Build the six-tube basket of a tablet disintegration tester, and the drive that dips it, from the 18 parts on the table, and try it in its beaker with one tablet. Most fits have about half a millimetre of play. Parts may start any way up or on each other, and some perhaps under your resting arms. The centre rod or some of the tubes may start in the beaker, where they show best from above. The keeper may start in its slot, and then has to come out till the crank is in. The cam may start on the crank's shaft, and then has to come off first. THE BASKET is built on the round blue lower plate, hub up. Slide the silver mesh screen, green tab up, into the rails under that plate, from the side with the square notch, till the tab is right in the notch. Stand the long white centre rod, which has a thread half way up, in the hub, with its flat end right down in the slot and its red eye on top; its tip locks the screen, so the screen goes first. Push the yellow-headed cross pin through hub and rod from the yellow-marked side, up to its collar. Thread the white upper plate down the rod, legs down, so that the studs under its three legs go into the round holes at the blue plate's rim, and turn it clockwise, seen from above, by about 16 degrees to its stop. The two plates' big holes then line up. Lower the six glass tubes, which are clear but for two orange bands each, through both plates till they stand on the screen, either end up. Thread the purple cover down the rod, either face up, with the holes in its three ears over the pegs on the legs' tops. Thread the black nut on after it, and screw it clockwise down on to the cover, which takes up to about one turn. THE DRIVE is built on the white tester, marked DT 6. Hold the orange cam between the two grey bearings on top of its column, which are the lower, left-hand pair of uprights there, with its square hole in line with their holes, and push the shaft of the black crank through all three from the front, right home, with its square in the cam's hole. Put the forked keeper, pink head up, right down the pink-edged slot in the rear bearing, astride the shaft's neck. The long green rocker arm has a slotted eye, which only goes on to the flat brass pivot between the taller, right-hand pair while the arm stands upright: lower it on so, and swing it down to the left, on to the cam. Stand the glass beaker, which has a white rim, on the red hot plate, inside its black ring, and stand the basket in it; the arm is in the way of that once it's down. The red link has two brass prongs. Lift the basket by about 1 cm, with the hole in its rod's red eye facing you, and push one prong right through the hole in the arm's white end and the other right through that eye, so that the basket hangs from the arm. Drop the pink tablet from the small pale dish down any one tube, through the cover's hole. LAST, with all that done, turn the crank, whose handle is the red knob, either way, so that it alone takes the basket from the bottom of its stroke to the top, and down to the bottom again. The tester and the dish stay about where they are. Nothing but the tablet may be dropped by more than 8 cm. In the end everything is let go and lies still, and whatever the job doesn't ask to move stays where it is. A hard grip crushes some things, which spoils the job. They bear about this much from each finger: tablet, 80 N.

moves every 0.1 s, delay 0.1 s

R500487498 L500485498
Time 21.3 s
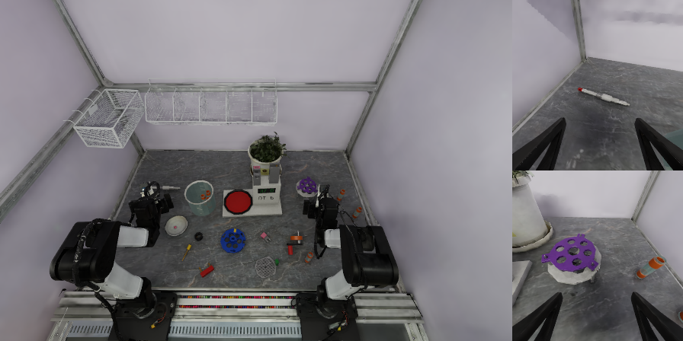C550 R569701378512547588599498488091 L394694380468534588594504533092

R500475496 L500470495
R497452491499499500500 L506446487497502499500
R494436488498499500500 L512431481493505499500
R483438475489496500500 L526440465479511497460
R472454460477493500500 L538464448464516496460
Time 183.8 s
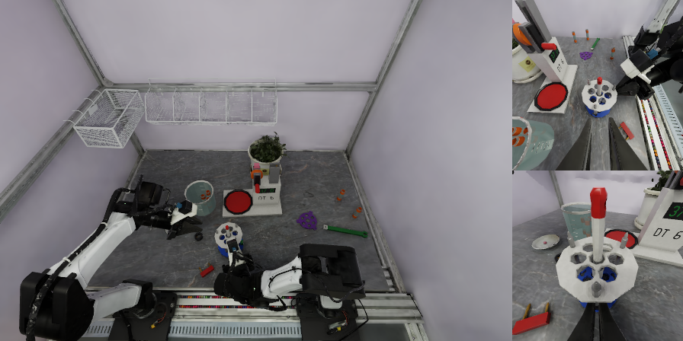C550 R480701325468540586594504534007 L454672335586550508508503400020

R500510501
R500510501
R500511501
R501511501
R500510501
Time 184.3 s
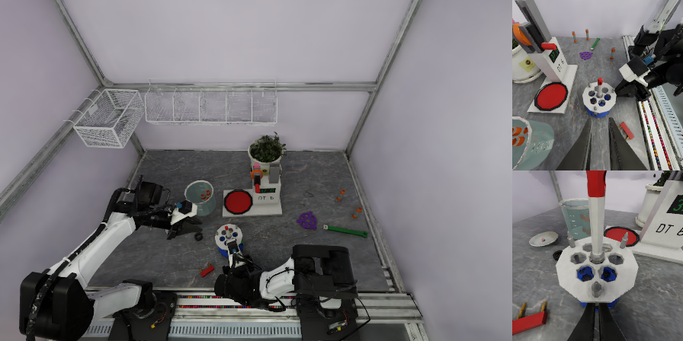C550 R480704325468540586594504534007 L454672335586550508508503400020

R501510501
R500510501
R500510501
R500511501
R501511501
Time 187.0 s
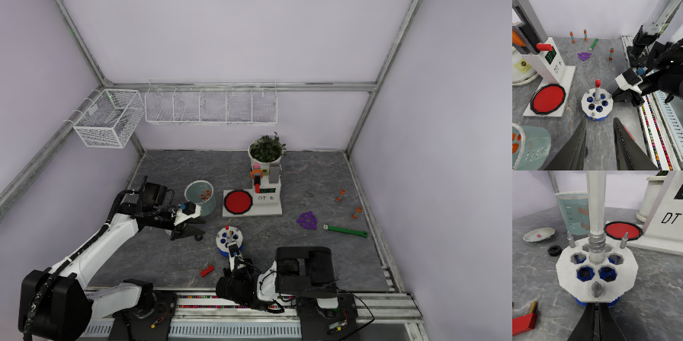C550 R480710325468538587594505533007 L460675333586550505504502400033

L531518512502496500500
L525514516503495499500
L515506516503495499500
L508502513503496499500
L503501509503497499500
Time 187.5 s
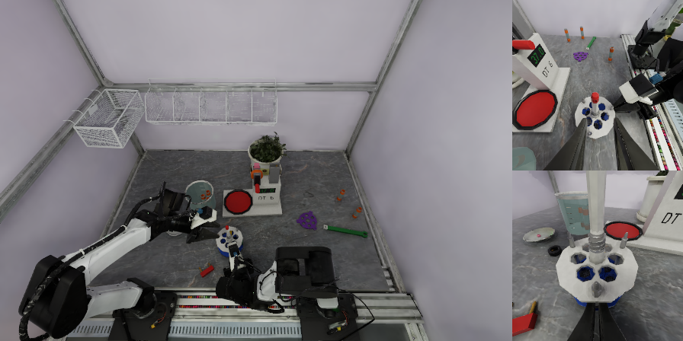C550 R480710325468538587594505533007 L469680335587550506505502400033

L502501505502498500500
L501502503
L501503502
L501503501
L501502501
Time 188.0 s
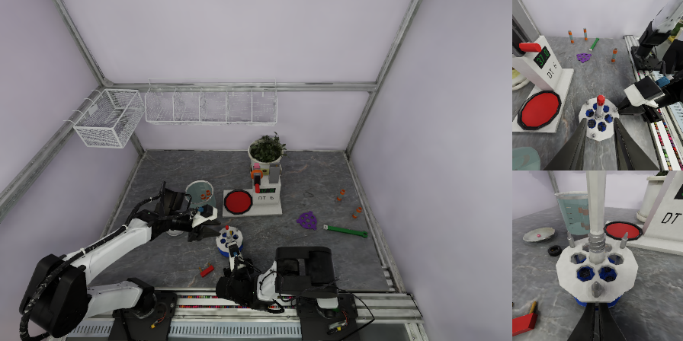C550 R480710325468538587594505533007 L469680336587549508507504400033

hold
hold
hold
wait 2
L508506500
L517511501500501500500
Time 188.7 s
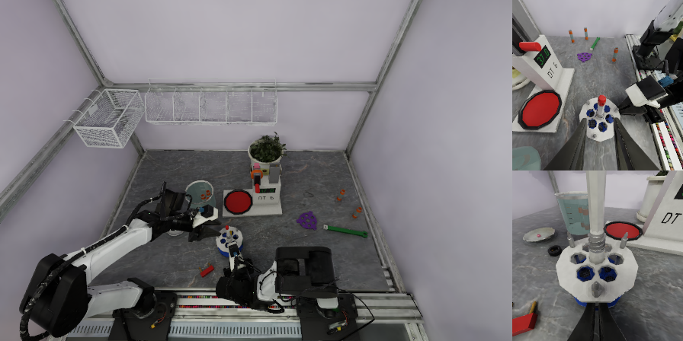C550 R480710325468538587594505533007 L470680336586550508507504400033

L520513501
L518510505
L515504508503499498500
L513502508503499498500
L509501506
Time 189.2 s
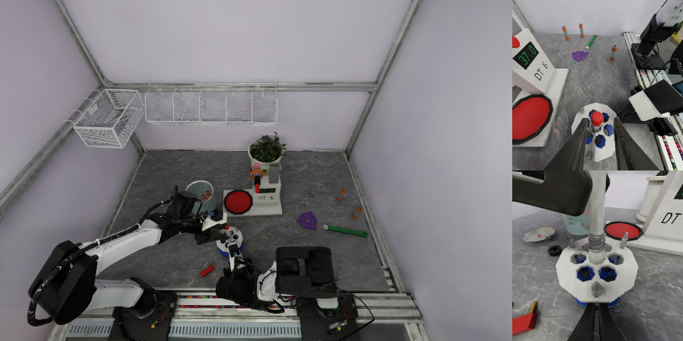C550 R480710325468538587594505533007 L477686336586550505504503400033

L504499505
L501498504
L500498503
L500499502
L500499502
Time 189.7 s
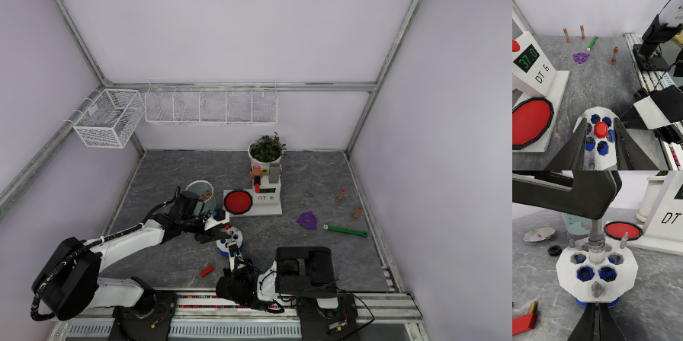C550 R480710325468538587594505533007 L478686336587550506505504400033

hold
hold
L500500501500499500467
L500500500500500500467
L500500500500500500486
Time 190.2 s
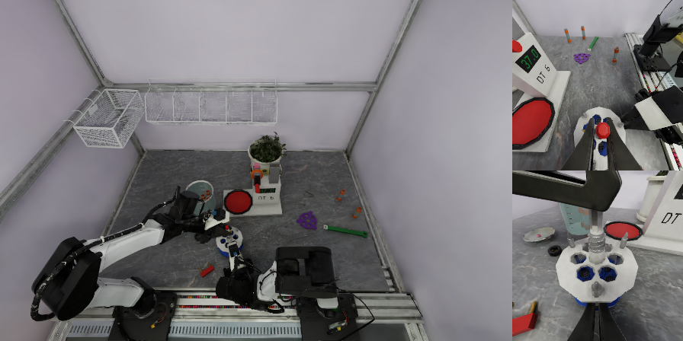C550 R480710325468538587594505533007 L478686337587549507505504400011

L500500500500500500490
L500500500500500500490
L500500500500500500490
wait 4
R499501500500503500494
R498501499500506500494 L499501501
R497501499500509500494
R497501499500510501494
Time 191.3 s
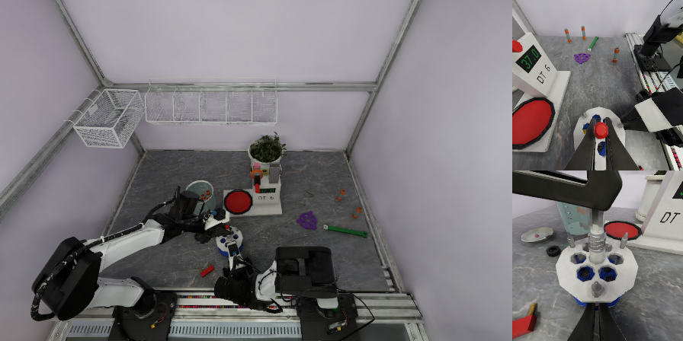C550 R479710326472539588596504529007 L478686337587549507506505400011

R497501499500511501494
R497501499500511501494
R497501499501511502494
R497501499501511502494
R497501499501511502494
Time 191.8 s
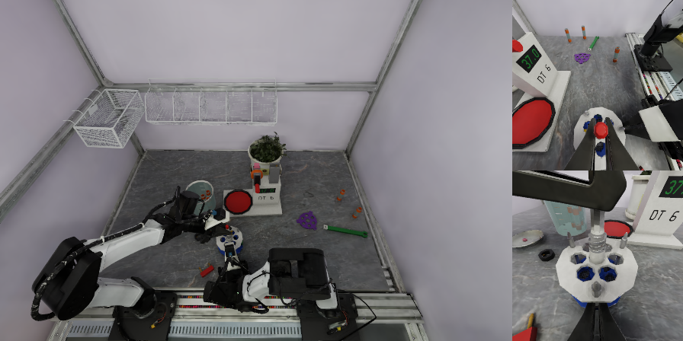C550 R478710325484539591599504516007 L478686337587549507506505400011

R497501498500510502494
R497501498500510502494
R497501498500510502494
R497501499501510502494
R497501499501510502494
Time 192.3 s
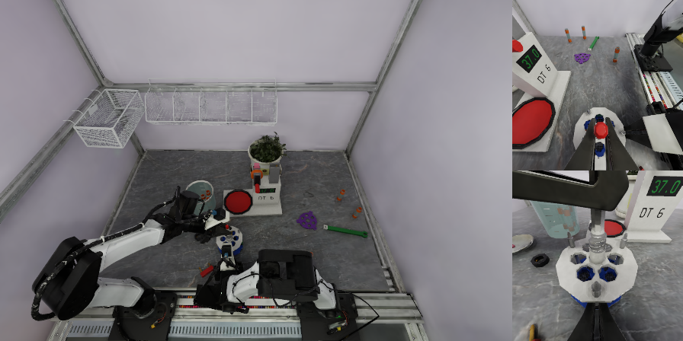C550 R477710325496539592600504503007 L478686337587549507506505400011

R498501499501507502494
R499501499501505502494
R499501499500502502494
R498501499
R498501499
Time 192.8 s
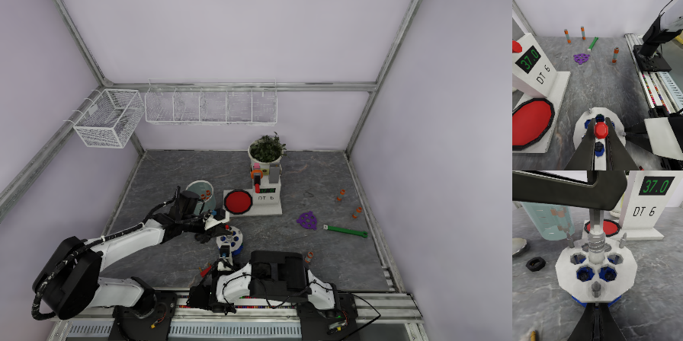C550 R476710325501539592600504498007 L478686337587549506505505400011

R498501499
R498501500
R498501500
R498501500
R498501500
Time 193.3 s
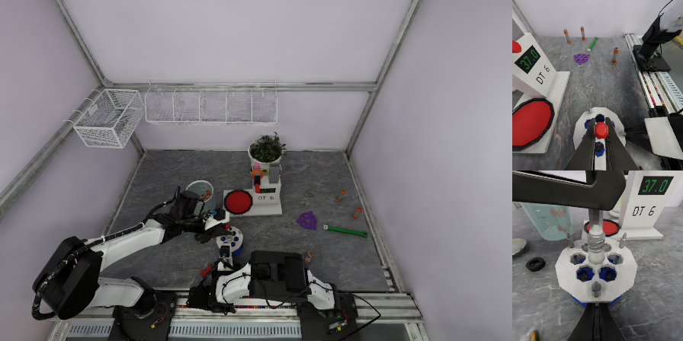C550 R476710325501539592600504497007 L478686337587549506505504400010

R498501500
R498501500
R498501500
R498501500
R498501500
R498501500500500501517 L500500500500499501520
R498501500500500501517 L500500500500499501520
R498500500500500501513 L500500500500499500516
R499495501 L501497501
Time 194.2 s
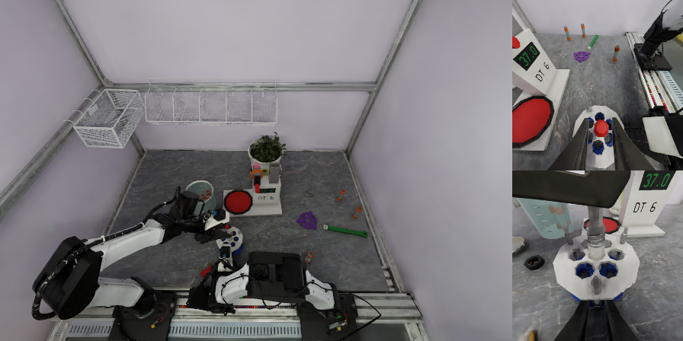C550 R476712324501540592600505497023 L477687337586551507506503400029

R499492501 L501496501
R500493501 L502495501
R500493501 L502495501
R500493501 L502495501
R500493501 L502496501
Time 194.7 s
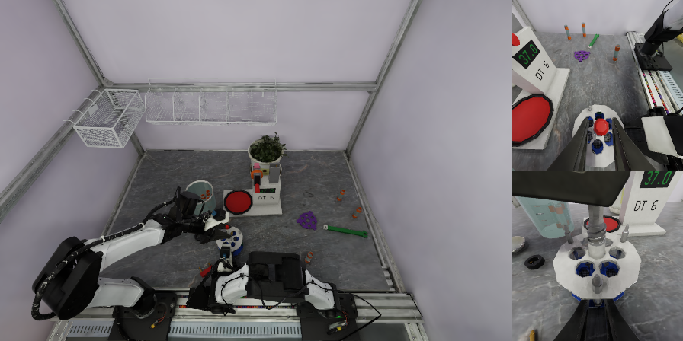C550 R476712324501540592600506497023 L477687337586550507506503400029

R500493501 L501497501
R500493501
R500494501
R500495501 L501499499
R500497500
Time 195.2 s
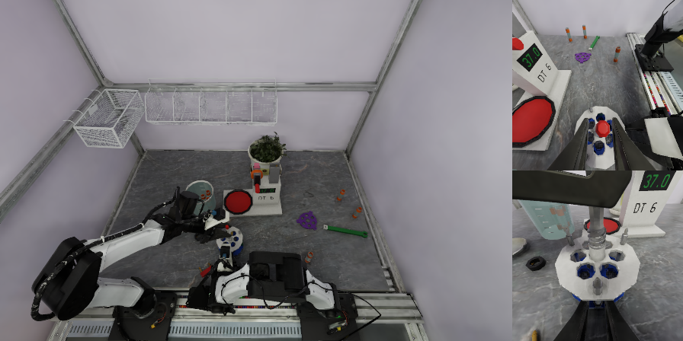C550 R476711325501539592600506497023 L478686337587549508506504400029

hold
hold
hold
hold
R500499495 L495496500
R500497491 L490492500
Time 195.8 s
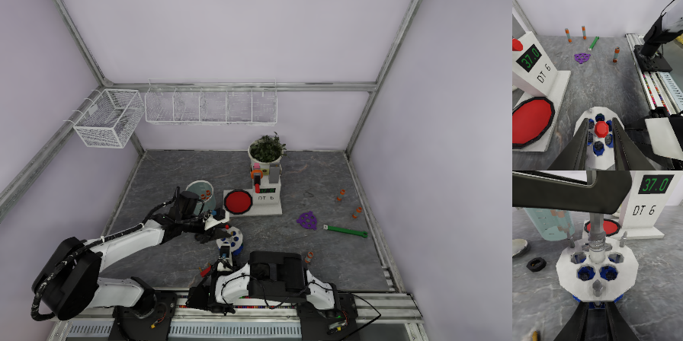C550 R476710325501539592600505497023 L478686337587549507506504400029

R500495487 L487489499
R502495484 L485487500
R504496484 L485486499
R505496485 L486486499
R505499490 L490490499
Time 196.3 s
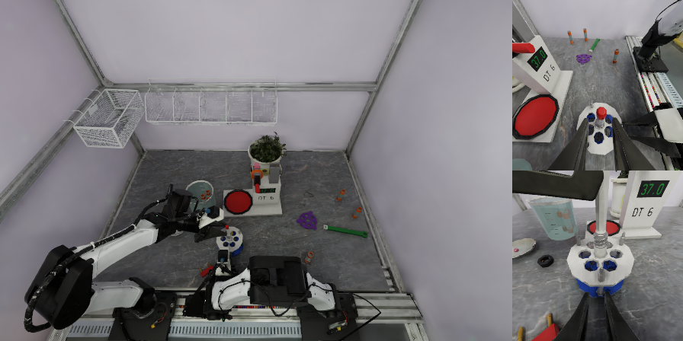C550 R475707319500539592600506498023 L473681337587548508507504400029

R505502495 L494495498
R506505498 L497497499
R504505499 L498497500
R503505499 L498496502
R503505499 L498496502
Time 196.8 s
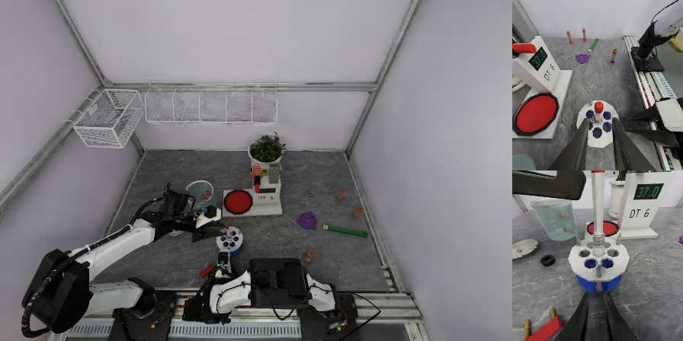C550 R476706318500539592600506497023 L472681336587549507506503400029

R502505499 L499497502
R502505499
R501505499
R501505499
R501505499
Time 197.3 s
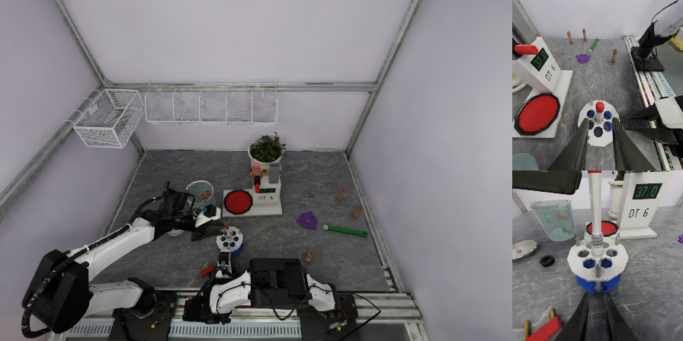C550 R476707318501538592600507497023 L471680336587549507506504400029

R501504499
R501502499
hold
hold
hold
R516499501494505497526 L494501514499495504496
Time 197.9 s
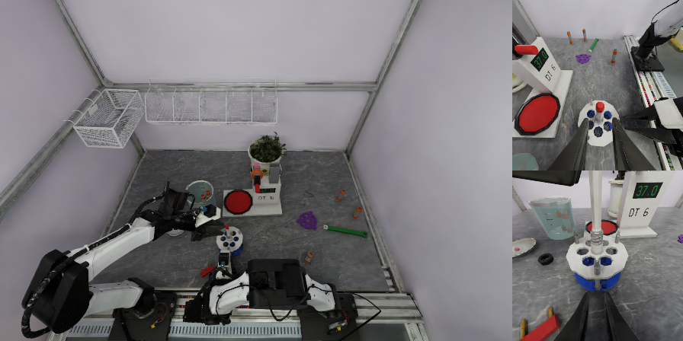C550 R476707318501538592600506497023 L471680337587549507506504400029

R531497502489510494526 L488502527497491508500
R556492503479517492514 L479507548495484515500
R574485503472521493500 L471515559491480521500
R589479504467523496500 L465522566489476525500
R593480501464522498500 L461524567487475527500
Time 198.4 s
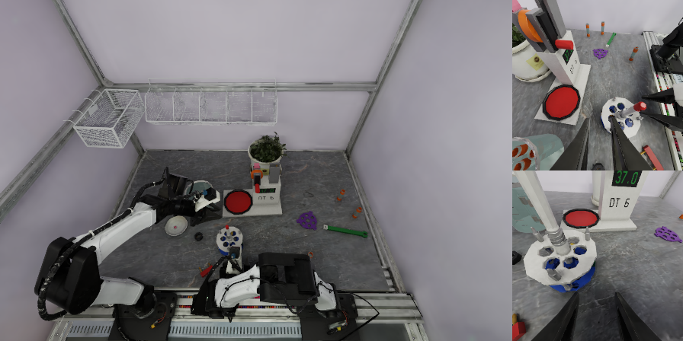C550 R491705318516554583598497483048 L467677353579558518520503402026

R592485497464518501500 L459526565486475528500
R590489494464513503500 L458526563485475529500
R586491493466508507500 L460525554485477527500
R582491492469504510500 L463525544485478524500
R570492492474499512500 L468524529487482520500
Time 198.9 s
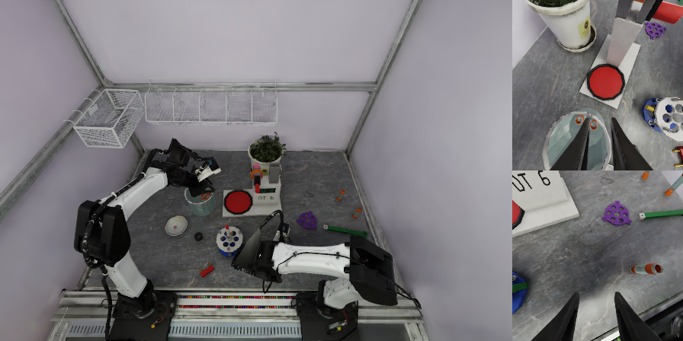C550 R531695321526584547590496457048 L455680385550581531547505412026

R560493491479494512500 L472522520488485517500
R542497491484490509500 L480520507490490512500
R529500491487488507500 L486517501492493509500
R511504493491487504500 L490516495493495506500
R500505495494488503500 L492514497495496505500
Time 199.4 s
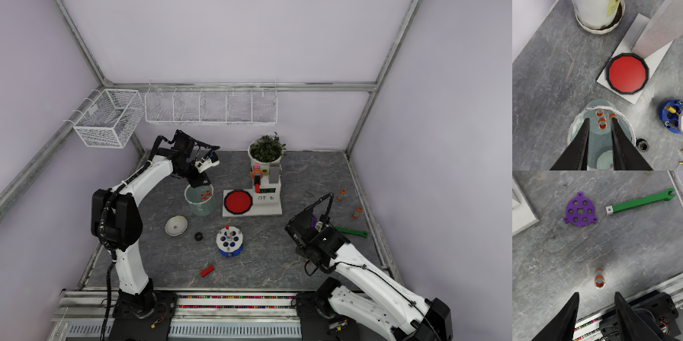C550 R552690320516593532588501453048 L449683391537588530555505417026

R494505497497490503500 L494513498496496504500
R494503499499493503500 L495512499496497504500
R494502500500496503500 L496511498496497503500
R495502501500497503500 L498508498497498502500
R496502501500498503500 L499503499
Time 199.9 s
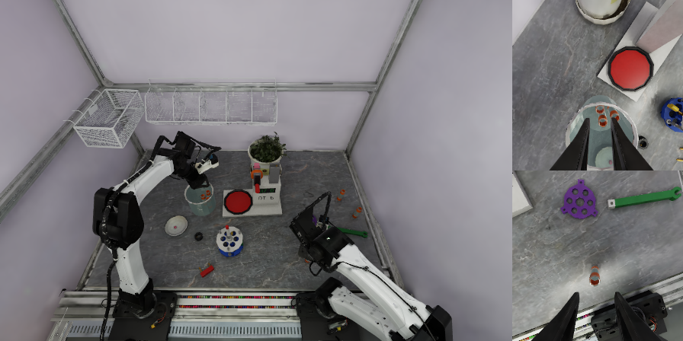C550 R552692318514595528592498460048 L448686390533590527557504418026

R496501502501499503500
R497499503
R498498503
R500499502
hold
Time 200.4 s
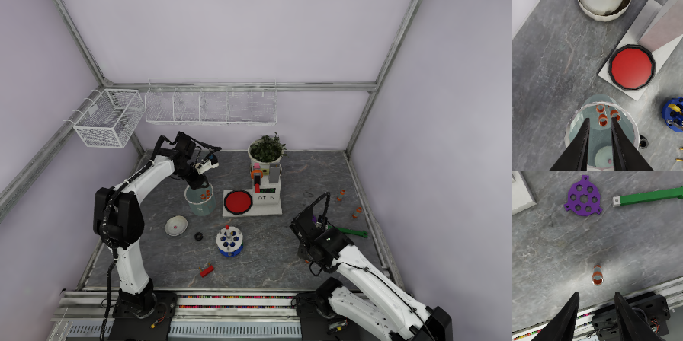C550 R550692319512595529592500462048 L447686390532591527558504419026

hold
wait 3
L502506500
L503513500501501499500
L503519500
L502523500
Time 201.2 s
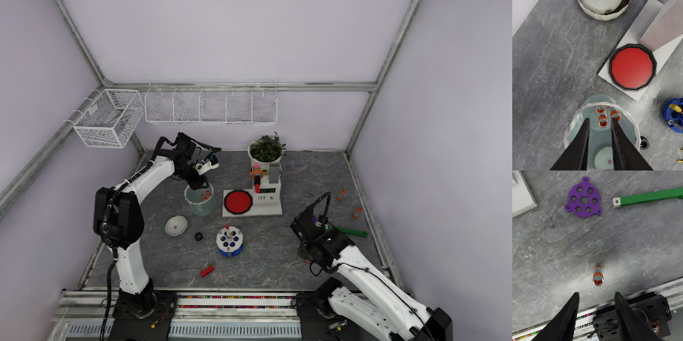C550 R551692319511595529592501461048 L447689390532591526558503419026

L503520503
L503520505
L503514505
L503510505
L503506504
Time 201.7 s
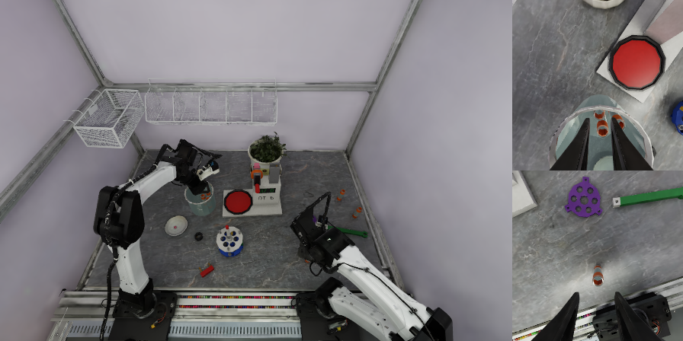C550 R551692319511595529592501461048 L447695390533590527558504419026

L502505503
L502506501
L502506501
L502505500
L501504500
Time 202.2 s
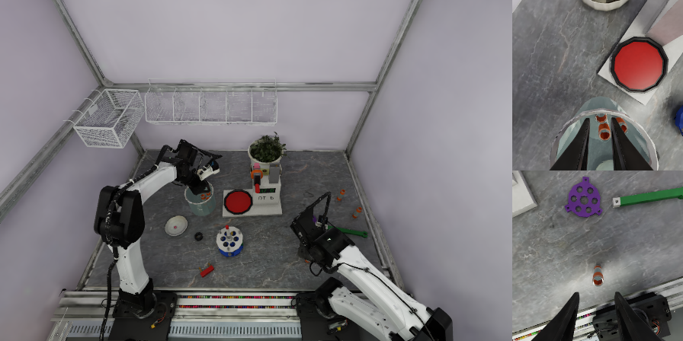C550 R551692319511595529592501461048 L447696390533590528558504419026

hold
hold
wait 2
L502503499499501500500
L504505498
L503505499
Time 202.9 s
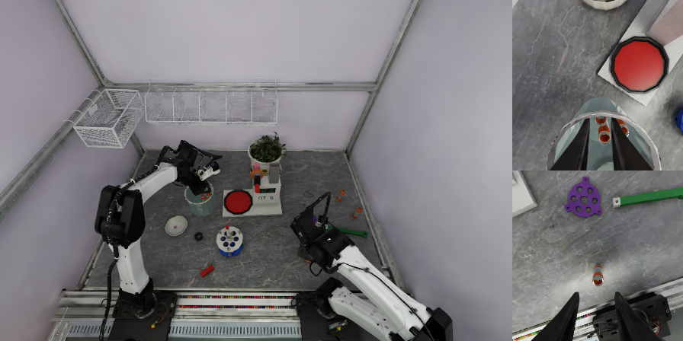C550 R551692319511595529592501461048 L448697390533590528558504418026

L502503499
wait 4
L499502500
L499504500
L498505501
L498505501
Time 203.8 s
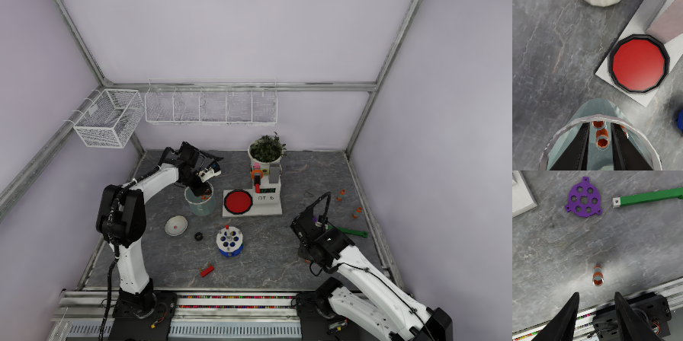C550 R551692319511595529592501461048 L449698390533590527557503418026

L498506502
L498506501
L498506502
L498506502
L498504502
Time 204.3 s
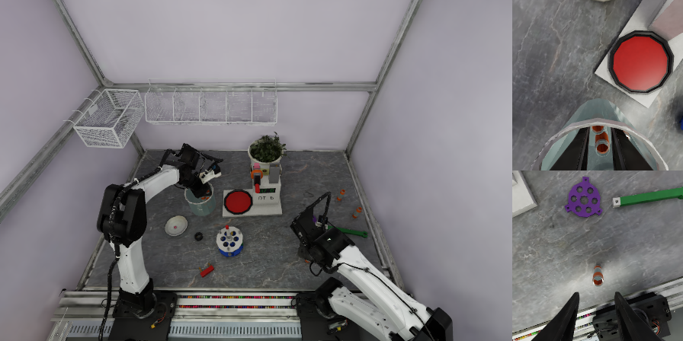C550 R551692319511595529592501461048 L449701390533590527557503418026

L498502502
L498500502
L498500502
L498500502
L498500502
L498500501
L498499501
L498499501
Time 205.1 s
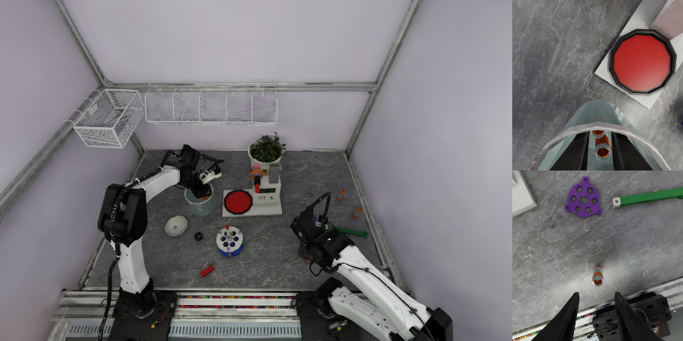C550 R551692319512595529592501461048 L449701390534590527557503418026

L498499501
L499499501
hold
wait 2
L500499501500500500474
L500499501500500500474
